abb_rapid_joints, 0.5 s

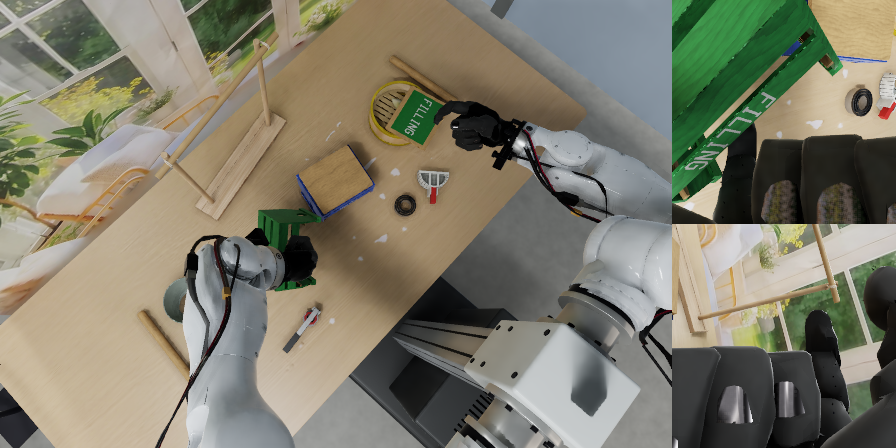R joints -147 -47 120 -129 63 2 -3, 361 -297 331, 57 59 58, -75 8 66, 26, tips -6 -134 177, 0 -180 182, 3 -140 115, 13 -136 104, 23 -130 90. L joints -25 -67 58 -85 104 6 60, 439 99 203, 53 -1 -85, -62 -68 -38, 44, tips -37 123 185, -33 189 186, -9 137 114, 2 136 103, 13 133 91. Camera 287 129 1130, 12 -16 -98, -75 -66 1
T_ROB_R: MoveAbsJ [-147.5,-47.0,119.6,-129.4,63.4,1.8,-3.0], vmax, fine, tool0;
T_ROB_R: g_MoveTo 25.8;
T_ROB_R: Set_thumb [-5.8,-134.3,176.9];
T_ROB_R: Set_index [0.1,-180.1,181.8];
T_ROB_R: Set_middle [3.4,-139.5,114.5];
T_ROB_R: Set_ring [12.7,-136.3,103.7];
T_ROB_R: Set_little [22.7,-130.2,90.5];
T_ROB_L: MoveAbsJ [-24.8,-67.1,58.3,-85.0,104.4,6.2,60.2], vmax, fine, tool0;
T_ROB_L: g_MoveTo 43.8;
T_ROB_L: Set_thumb [-36.5,122.7,185.0];
T_ROB_L: Set_index [-33.4,189.0,186.5];
T_ROB_L: Set_middle [-8.7,136.8,113.8];
T_ROB_L: Set_ring [2.0,135.7,103.1];
T_ROB_L: Set_little [12.9,132.6,90.6];

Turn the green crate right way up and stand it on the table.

T_ROB_R: MoveAbsJ [-139.1,-39.9,114.3,-121.1,54.0,-11.0,8.4], vmax, fine, tool0;
T_ROB_R: g_MoveTo 29.2;
T_ROB_R: Set_thumb [-5.0,-134.8,176.7];
T_ROB_R: Set_ring [12.8,-136.3,103.7];
T_ROB_R: Set_little [22.6,-130.2,90.4];
T_ROB_L: MoveAbsJ [-17.2,-59.8,53.8,-75.1,91.2,10.3,73.2], vmax, fine, tool0;
T_ROB_L: g_MoveTo 25.0;
T_ROB_L: Set_thumb [-36.9,123.0,184.9];
T_ROB_L: Set_index [-34.0,189.6,186.5];
